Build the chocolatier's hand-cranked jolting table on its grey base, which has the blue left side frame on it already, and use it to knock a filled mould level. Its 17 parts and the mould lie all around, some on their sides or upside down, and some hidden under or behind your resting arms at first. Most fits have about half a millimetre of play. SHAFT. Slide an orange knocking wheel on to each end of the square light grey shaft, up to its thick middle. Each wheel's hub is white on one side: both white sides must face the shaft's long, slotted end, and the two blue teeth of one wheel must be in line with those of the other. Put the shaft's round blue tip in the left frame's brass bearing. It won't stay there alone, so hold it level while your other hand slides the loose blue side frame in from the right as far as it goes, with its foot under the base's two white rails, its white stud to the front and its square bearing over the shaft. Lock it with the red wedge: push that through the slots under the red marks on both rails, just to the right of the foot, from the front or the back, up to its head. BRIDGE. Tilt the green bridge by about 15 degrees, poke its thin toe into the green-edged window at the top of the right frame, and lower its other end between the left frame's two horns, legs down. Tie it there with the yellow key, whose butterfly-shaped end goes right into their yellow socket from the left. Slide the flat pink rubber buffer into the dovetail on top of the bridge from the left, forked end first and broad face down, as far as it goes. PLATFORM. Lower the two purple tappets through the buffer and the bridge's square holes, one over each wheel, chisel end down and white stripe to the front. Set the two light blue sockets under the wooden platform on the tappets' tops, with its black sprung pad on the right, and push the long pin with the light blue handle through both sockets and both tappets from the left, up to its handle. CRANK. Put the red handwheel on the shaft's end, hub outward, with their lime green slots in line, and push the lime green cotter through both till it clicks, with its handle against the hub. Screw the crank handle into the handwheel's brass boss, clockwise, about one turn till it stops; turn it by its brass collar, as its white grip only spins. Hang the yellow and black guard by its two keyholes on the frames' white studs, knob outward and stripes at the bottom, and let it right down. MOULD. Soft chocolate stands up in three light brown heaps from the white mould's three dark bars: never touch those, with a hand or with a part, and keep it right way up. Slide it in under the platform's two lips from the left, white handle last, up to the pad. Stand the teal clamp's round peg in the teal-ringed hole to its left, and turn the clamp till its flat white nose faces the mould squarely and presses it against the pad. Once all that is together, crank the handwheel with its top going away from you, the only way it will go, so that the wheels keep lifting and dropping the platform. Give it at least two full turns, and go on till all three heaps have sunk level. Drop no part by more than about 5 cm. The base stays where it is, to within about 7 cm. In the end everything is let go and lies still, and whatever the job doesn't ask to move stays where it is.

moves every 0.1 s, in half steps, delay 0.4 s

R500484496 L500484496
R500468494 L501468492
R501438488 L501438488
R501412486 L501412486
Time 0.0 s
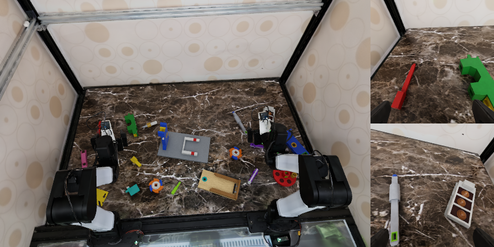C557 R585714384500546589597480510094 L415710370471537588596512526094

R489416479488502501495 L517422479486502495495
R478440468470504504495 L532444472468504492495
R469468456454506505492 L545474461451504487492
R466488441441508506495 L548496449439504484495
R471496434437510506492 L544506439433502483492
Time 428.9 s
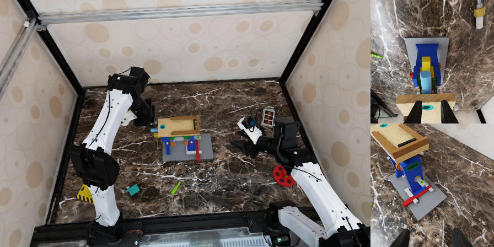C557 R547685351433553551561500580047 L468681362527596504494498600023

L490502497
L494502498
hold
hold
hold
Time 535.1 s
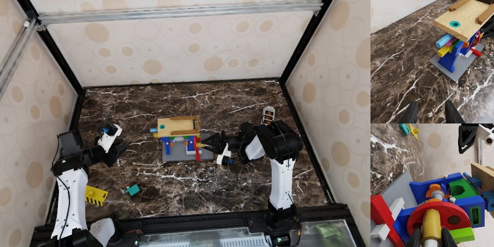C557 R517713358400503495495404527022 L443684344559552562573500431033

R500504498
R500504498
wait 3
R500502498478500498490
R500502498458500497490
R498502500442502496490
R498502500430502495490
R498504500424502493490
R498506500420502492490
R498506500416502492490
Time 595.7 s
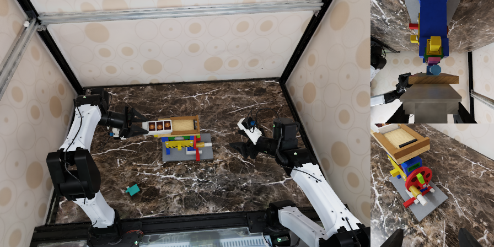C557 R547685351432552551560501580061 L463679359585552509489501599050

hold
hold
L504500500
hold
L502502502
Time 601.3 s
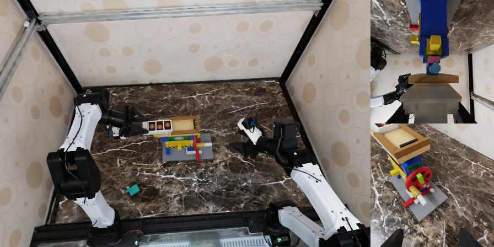C557 R547685351432552551560501580061 L463678359584554508489502599050

hold
hold
hold
L498500504
L496500506504498500490
L496500506
L498500504
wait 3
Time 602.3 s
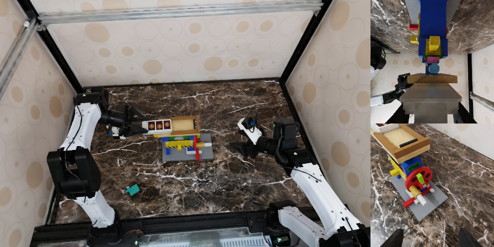C557 R547685351432552551560501580061 L462679360584554509488502599050

hold
hold
hold
hold
hold
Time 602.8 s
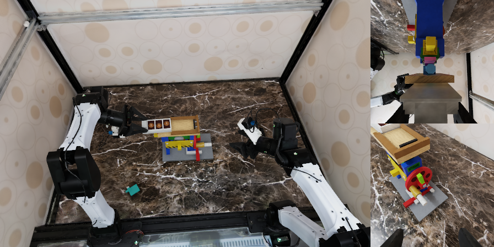C557 R547685351432552551560501580061 L462679360584554510488501599050

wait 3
L502500498
L504500500
L506500500
L508500501
L508500501
L510500501
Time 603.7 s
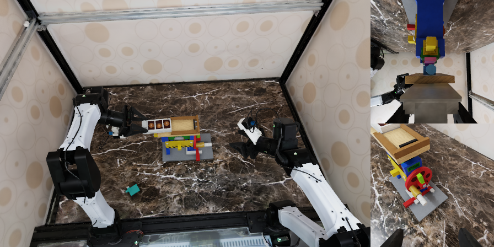C557 R547685351432552551560501580061 L462679360584553510487501599050

L510500499
L510500499
L512500499
L514500499
L516500499502506500490
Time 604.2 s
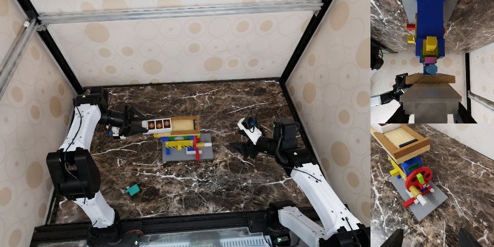C557 R547685351432552551560501580061 L462679360584553511486502599050

L518500501502506500490
L522502502502506500490
L526502502502508500490
L530502504502508498490
L536502505504510498490
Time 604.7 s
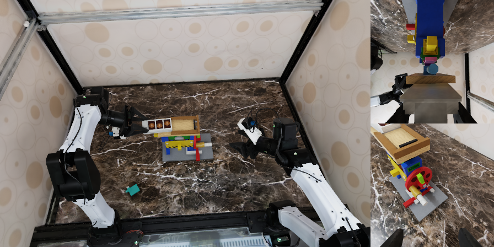C557 R547685351432552551560501580061 L463679360584554511486502599050

L540502507504512496490
L500500500500500500490
hold
hold
hold
L508500499500502498490
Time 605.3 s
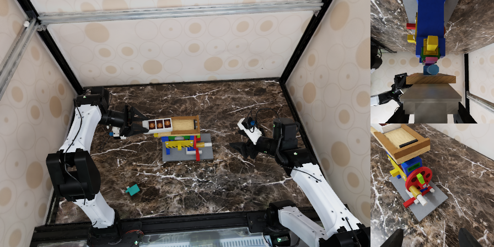C557 R547685351432552551560501580061 L463679360584554511485503599050

L513498493500504496490
L515498493500504494490
L515498489498504494490
L517498487496506494490
L515496489496506496490
L513496489496506498490
L515496489496506498490
L515496489496508498490
L517496491496508498490
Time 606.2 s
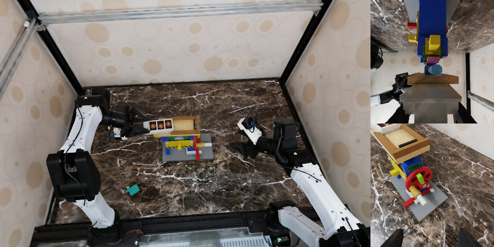C557 R547685351432552551560501580061 L464679360584553511486502599050

L517496493496508498490
L516496495496510498490
L518496497496510496490
L518498501496510496490
L516500503498510496490
L516500503498510496490
L516500501498508496490
L518500501496508496490
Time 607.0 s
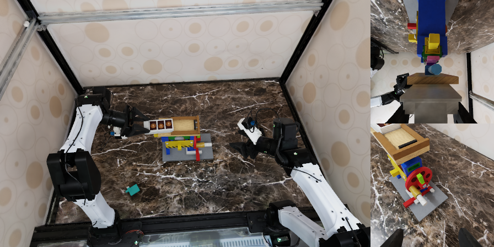C557 R547685351432552551560501580061 L464678360584554510488501599050

L518500501496506496490
L518500501496506496490
L516502499498506494490
L516502499498506494490
L516502499498506494490
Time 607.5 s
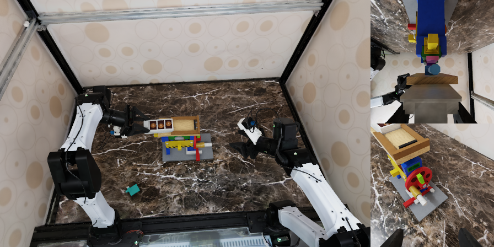C557 R547685351432552551560501580061 L464678360584554509489501599050

L517498493496506494490
L519496489496506494490
L519496487496506494490
L515498485494506494490
L513502481492506495490
L514502479490506497490
L512504477490506497490
L514502477490506497490
L516502477488508495490
L519500481490508495490
L519500483490508495490
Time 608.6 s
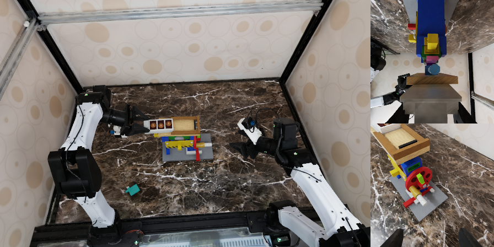C557 R547685351432552551560501580061 L464678360584554508490501599050

L500500500500500500490
hold
hold
hold
hold
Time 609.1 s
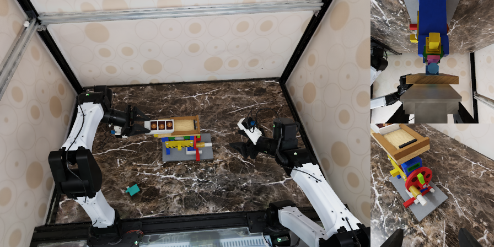C557 R547685351432552551560501580061 L465678360584554507491500600050

L504502500498502498490
L506506500500502496490
L510506501
L516506501498502494490
L518504501498502494490
L520504501496502494490
L518504501496500494490
L518504501496500494490
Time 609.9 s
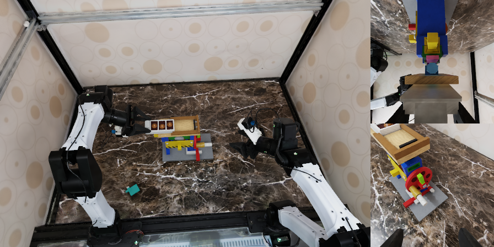C557 R547685351432552551560501580061 L466679360584554507492498600050

L518504501494500494490
L518504501496500494490
L518504501496500494490
L520504501496500494490
L518502501
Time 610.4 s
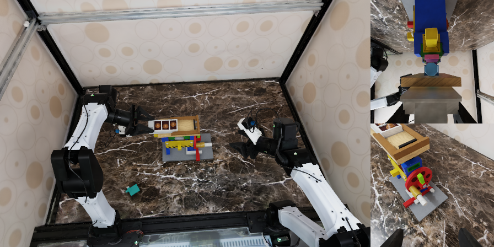C557 R547685351432552551560501580061 L469679360585553506494498600050

L518502501
L518502501
L516502499
L516500499
L516500499
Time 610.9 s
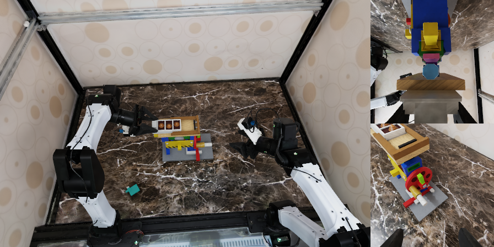C557 R547685351432552551560501580061 L472679361586551506495498600050

L516500499
L516498499
L516498499
L514498499
L514498499
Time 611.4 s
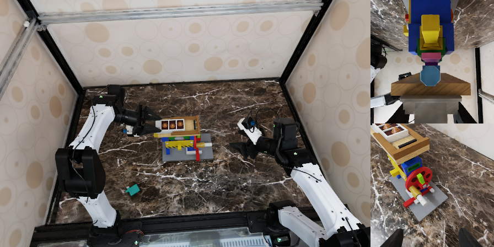C557 R547685351432552551560501580061 L476680361587550505495499600050

L514498499
L514498499
L514498499
L514498499
L512498499
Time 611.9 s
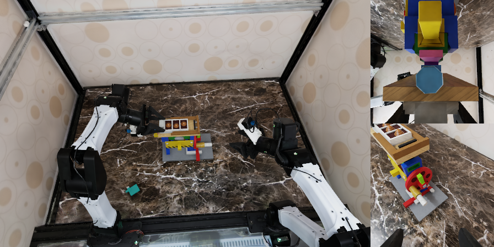C557 R547685351432552551560501580061 L480680361587550504495500600050

L514498499
L514498499
L514500499
L512500499
L510500499
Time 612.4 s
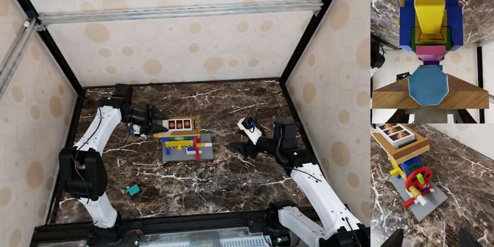C557 R547685351432552551560501580061 L482680362587549504495500600050

L506500498
L504500498
hold
hold
hold
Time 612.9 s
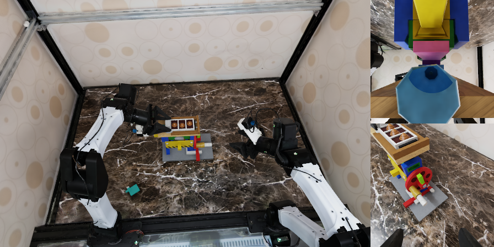C557 R547685351432552551560501580061 L485680362587550505495500600050

hold
hold
hold
hold
L500500500500500500514
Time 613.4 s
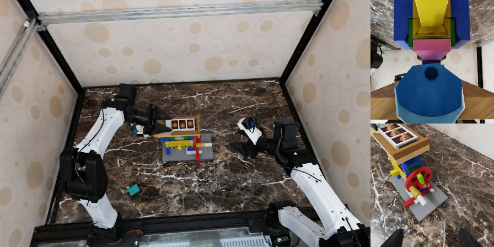C557 R547685351432552551560501580061 L485680362586550505494500600050

L500500500500500500511
L492496499500500500510
L480490503
L456476503
L434462501
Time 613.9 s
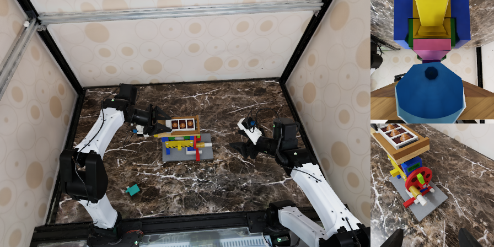C557 R547685351432552551560501580061 L486680361586550505495500600061

L442464502
L464478499
L486494497
L492494501
L492494505
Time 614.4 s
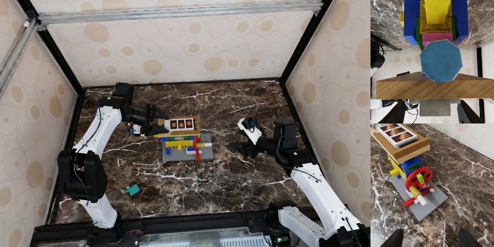C557 R547685351432552551560501580061 L480676361586551507493499600061

L491494507
L493494510
L493498510
L495504508
L498508506
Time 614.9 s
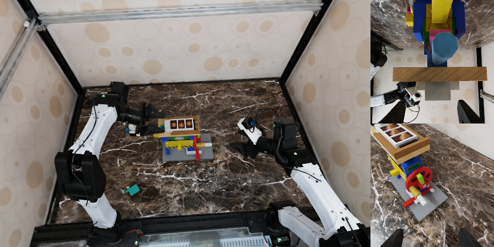C557 R547685351432552551560501580061 L479675360586551504495500600061

L500506504
hold
hold
hold
L488498503506500504500
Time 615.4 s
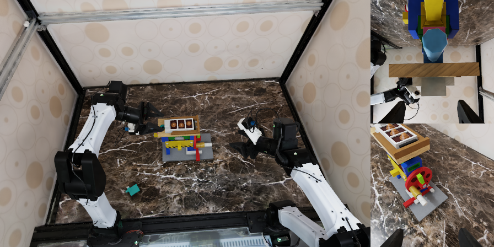C557 R547685351432552551560501580061 L478675361586550505495500600061

L476496506514498507500
L449494506533504518500
L430496503550508530500
L431500481567526541500
L443502462581540550500
L458508441584556554500
L465522431582566556500
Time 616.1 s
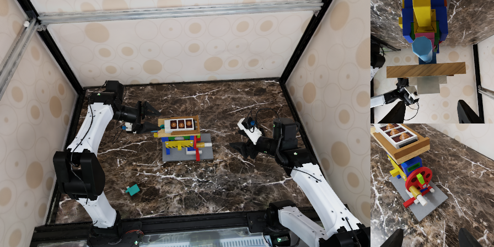C557 R547685351432552551560501580061 L472675363585552510495490599061

L469532430578574556500
L475538428574580557500
L481540423570586555500
L487538421569592551500
L490540417565596549500
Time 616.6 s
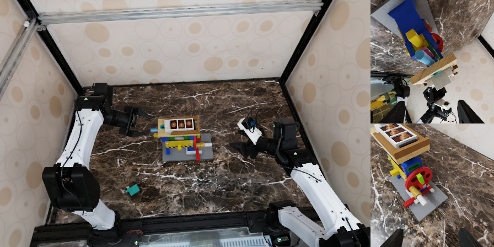C557 R547685351432552551560501580061 L464676355573566516530448580061

L490542419563600547500
L488544417559602544500
L486544419557604542500
L482548421553606542500
L479550422549608540500
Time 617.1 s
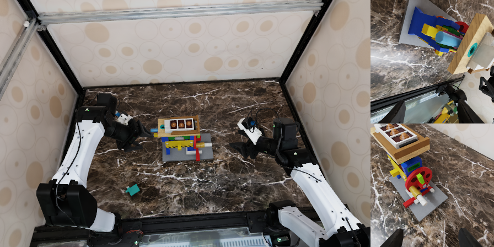C557 R547685351432552551560501580061 L464682341561579508574440529061

L475554424543610541500
L469560428539610543500
L456582439522602556500
L441604452507590569500
L428622475494564588500
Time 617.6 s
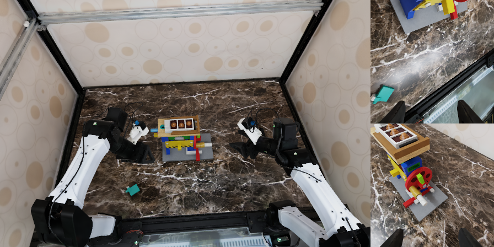C557 R547685351432552551560501580061 L464690326546589499582457462061

L418634496489540601500
L427614511498522582500
L439588516508510559500
L457546517516504533500
L473520518517502519500
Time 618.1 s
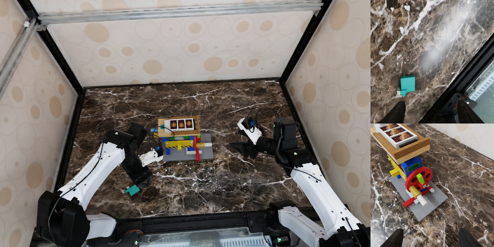C557 R547685351432552551560501580061 L457712314499598478560483422061

L481510513513502513500
L483506507509502511500
L484506501505502510500
L484504501505502510500
L488504499503502508500
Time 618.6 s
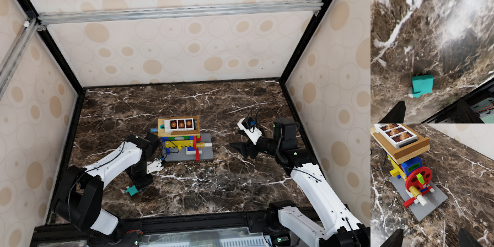C557 R547685351432552551560501580061 L452719316484597481560494420061

L492500499504500504500
hold
hold
hold
hold
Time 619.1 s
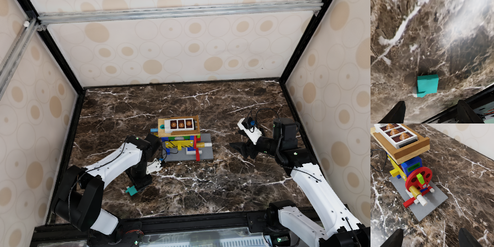C557 R547685351432552551560501580061 L450720316480596483560498420061

hold
hold
hold
hold
L498520498
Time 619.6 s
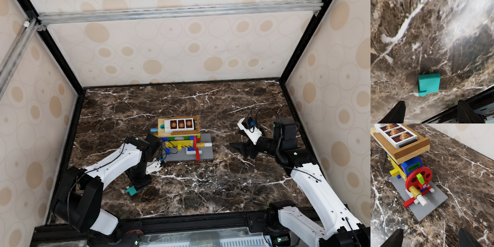C557 R547685351432552551560501580061 L450720316479597484560500420061

L494540496500502500500
L492550493
L494550498
L498542506
L497536508
L497528508
L496522506
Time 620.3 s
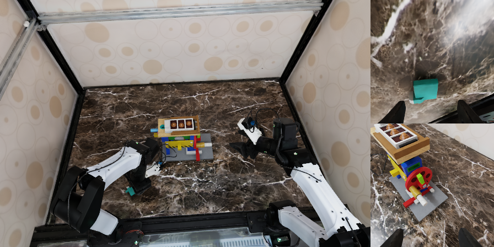C557 R547685351432552551560501580061 L449725314479596484560499420061

L496516506
L494512504
L494510502
L494508500
L494508500
